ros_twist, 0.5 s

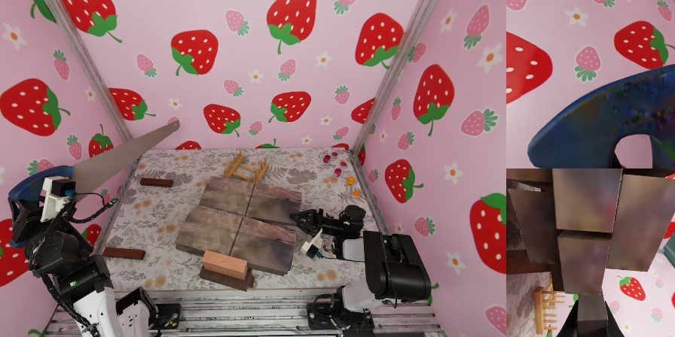R 260 -166 176, 25 97 1, -7 1 100, 20. L 162 485 444, 56 76 33, 71 -23 -67, 27. Camera -122 -29 871, 66 0 -75, 0 -100 0

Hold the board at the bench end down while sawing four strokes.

right_twist: {linear: {x: 0.000, y: -0.001, z: -0.025}, angular: {x: 0.02, y: 0.06, z: -0.01}}
right_gripper: {position: 0.000}
left_twist: {linear: {x: 0.030, y: 0.015, z: -0.111}, angular: {x: -0.05, y: 0.14, z: 0.13}}
left_gripper: {position: 0.000}
